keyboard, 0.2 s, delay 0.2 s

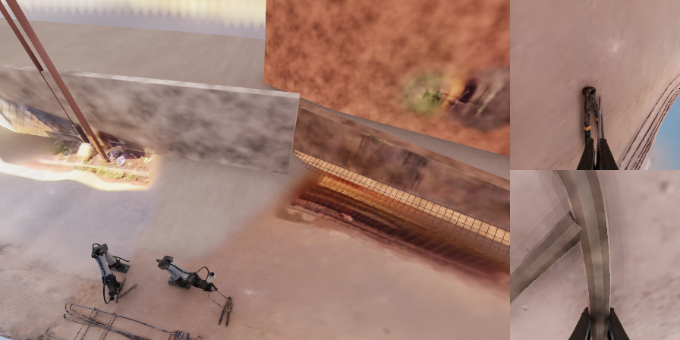R -1186 2260 758, -3 100 4, -100 -3 6, 16. L -327 2146 715, 76 65 -3, 62 -73 -29, 7. Camera 2292, 0 71 70, 100 0 0

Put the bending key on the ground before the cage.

R> f6 x16 L> a1 x7
